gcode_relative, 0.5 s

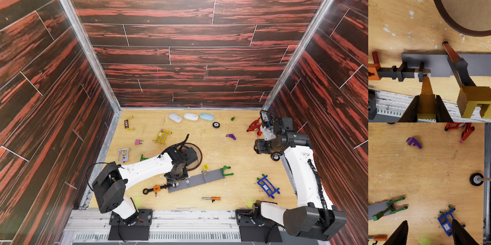R 266 -330 231, 39 0 -92, -1 -100 0, 60. L 153 86 108, -1 -1 -100, 26 -97 0, 19. Camera -114 51 911, 62 0 -78, 0 -100 0

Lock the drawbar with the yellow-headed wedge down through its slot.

T1 G91 G1 X0.0 Y0.0 Z0.0 A0.0 B0.0 C0.0 S60.1
T2 G91 G1 X0.1 Y-0.4 Z-1.8 A0.0 B0.0 C-0.1 S6.2
